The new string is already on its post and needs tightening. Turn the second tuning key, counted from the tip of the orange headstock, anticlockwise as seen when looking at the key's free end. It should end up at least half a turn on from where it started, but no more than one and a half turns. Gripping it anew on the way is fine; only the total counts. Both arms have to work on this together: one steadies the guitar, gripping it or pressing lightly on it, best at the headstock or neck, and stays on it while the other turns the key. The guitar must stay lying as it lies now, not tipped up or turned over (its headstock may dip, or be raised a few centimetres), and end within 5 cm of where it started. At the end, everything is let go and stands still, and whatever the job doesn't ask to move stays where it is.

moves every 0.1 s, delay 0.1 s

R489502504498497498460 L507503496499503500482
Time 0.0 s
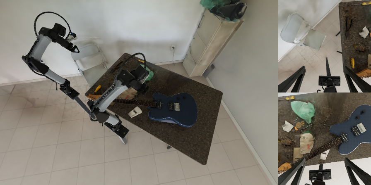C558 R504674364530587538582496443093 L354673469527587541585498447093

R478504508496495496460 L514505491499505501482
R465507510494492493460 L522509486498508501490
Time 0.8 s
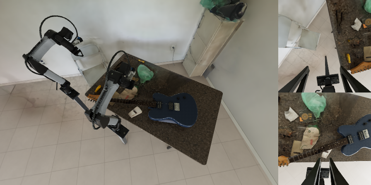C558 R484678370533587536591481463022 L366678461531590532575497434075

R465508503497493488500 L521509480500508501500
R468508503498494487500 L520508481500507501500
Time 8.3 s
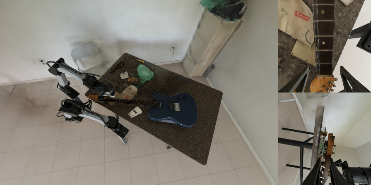C558 R386742374531507595481403513022 L431730373537592493488498401071

R501501505500503502500 L497515502501500502490
R500501503 L496512502
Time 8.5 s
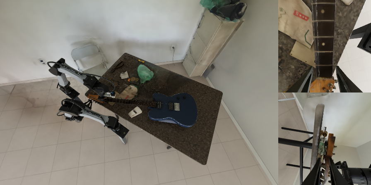C558 R387742375532507594482403513022 L432731373537593493488498401057

R498502501 L495510502
R498502500 L494509503
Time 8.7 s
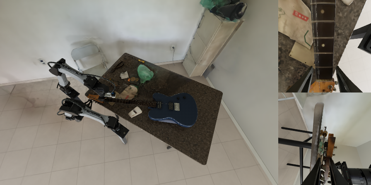C558 R387742375533507594482402513022 L432731373538592493488498401057

R498502500 L493509503501500503500
R499502500 L493509503501500503500
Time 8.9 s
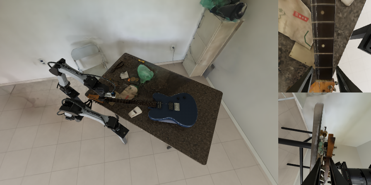C558 R387741375533507594482402513022 L432731373538592493488498401057

R499502499 L493509503501500503500
R500502499 L493509503
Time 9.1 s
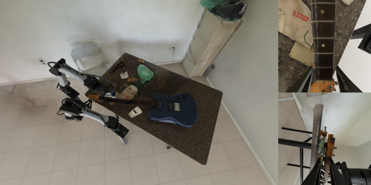C558 R387742375533507594483402513022 L432732373538592493488498401057

R500502499 L495506502
L498502501
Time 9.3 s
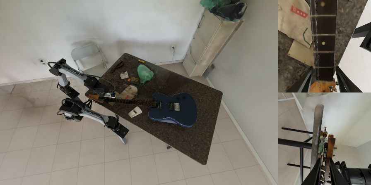C558 R386742375533507594483402513022 L431733373536593494488498401057

hold
hold
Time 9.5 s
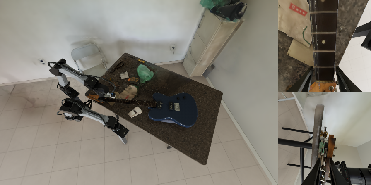C558 R386742375533507594483402513022 L431734373536593494488498401057

hold
hold
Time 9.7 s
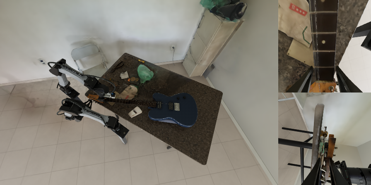C558 R387742375534507594483402513022 L431734373536593494488498401057

hold
hold
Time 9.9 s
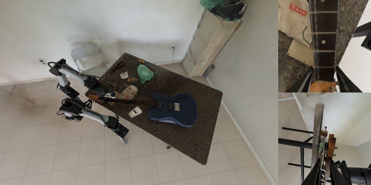C558 R387742375534507594484402513022 L431734373536593494488498401057

R500500500500500500478 L500499500500500500474
R500500500500500500478 L500499500500500500474
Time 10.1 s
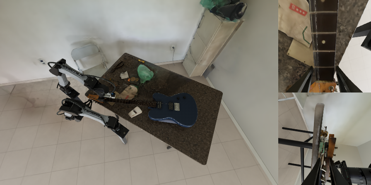C558 R387742375534507594484402513014 L431734373536593494488498401050

R500500500500500500494 L500499500500500500486
R500499500500500500495 L500499500500500500491
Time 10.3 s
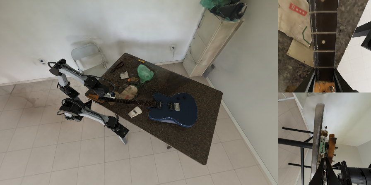C558 R387742375534507594484402513006 L431734373535593494488498401040

R500499500500500500495 L500499500500500500491
L500499500500500500491
R500499500495498486495
R500499500490497472495
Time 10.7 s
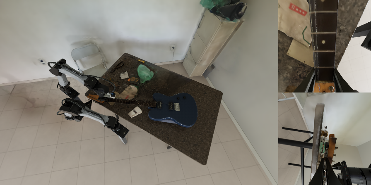C558 R387742375534507594483402514006 L431734373535593494488498401040

R500499500483496454495
R500499500478495442495
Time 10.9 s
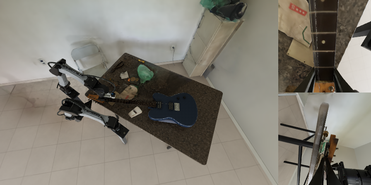C558 R386742375534507594471406518006 L431734373535593494488498401040

R500500500475495433495
R500500500473494430495
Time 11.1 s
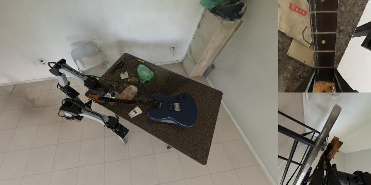C558 R386742375534508594447419526006 L431734373535593494488498401040

R500500500473494428495
R501500500472494427495
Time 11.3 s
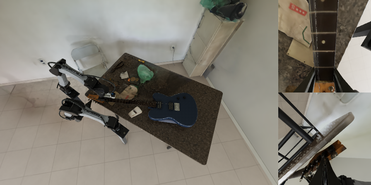C558 R385742376534508594424445533006 L431734373535593494488498401040

R501500500472494427495
R501500500472495427495
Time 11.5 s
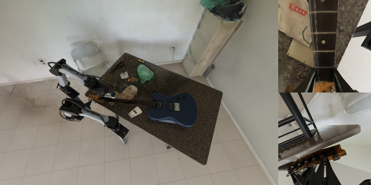C558 R385743376535509593409479536006 L431734373535593494488498401040

R501500500472495427495
R501500500472494426495
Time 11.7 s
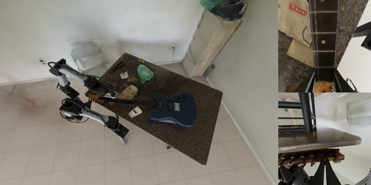C558 R385743376536509593407514534006 L431734373535593494488498401040

R501500500472493424495
R501500500471493424495
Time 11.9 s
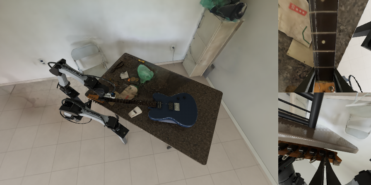C558 R385744376537510592416547529006 L431734373535593494488498401040

R502500500474493431495
R502500500477494438495
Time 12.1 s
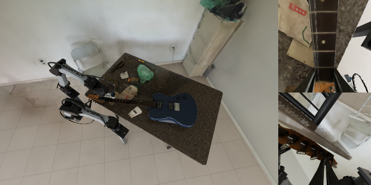C558 R385745376538509592436574519006 L431734373535593494488498401040

R502500500484495457495
R502499500490497472495
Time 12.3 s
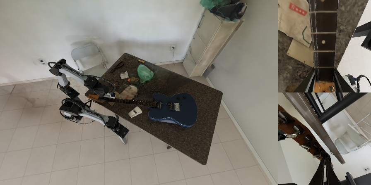C558 R385745376538509592457590509007 L431734373535593494488498401040

R502499500494497483495
R502499500497498489495
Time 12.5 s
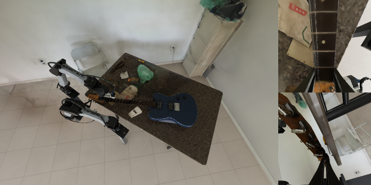C558 R385745376538509592468595504007 L431734373535593494488498401040

R502499500498498492495
R502499500499499494495
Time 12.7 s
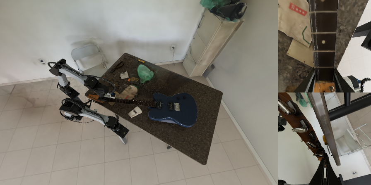C558 R385745376538509592471596503007 L431734373535593494488498401040

R502499500499499495495
R502499500499499496495
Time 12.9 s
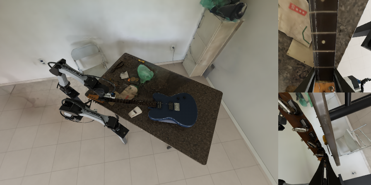C558 R385745376538508592472596503007 L431734373535593494488498401040

R502499499499499496495
hold
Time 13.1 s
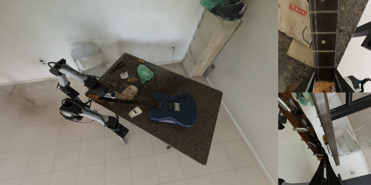C558 R385745376537508593475597502007 L431734373535593494488498401040

hold
hold
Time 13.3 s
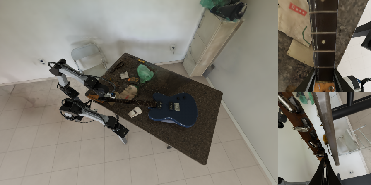C558 R385745376536507593476597502007 L431734373535593494488498401040

hold
R502500499500501500514
R501500499500501500510
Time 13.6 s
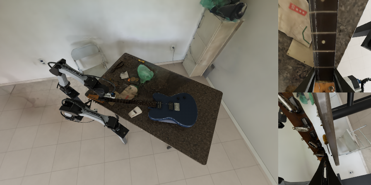C558 R385745376536507593476597502007 L431734373535593494488498401040

R499499495500499503514
R495500493502497507506
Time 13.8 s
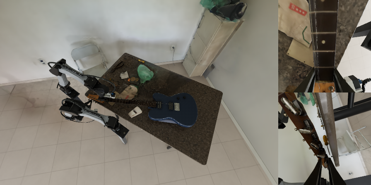C558 R386745375537508593478598501018 L431734373535593494488498401040

R492499491507497520500
R487497490512497535500
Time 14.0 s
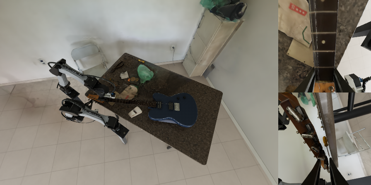C558 R387746374537508593478598501022 L431734373535593494488498401040

R487496492519499555500
R489496495523501569500
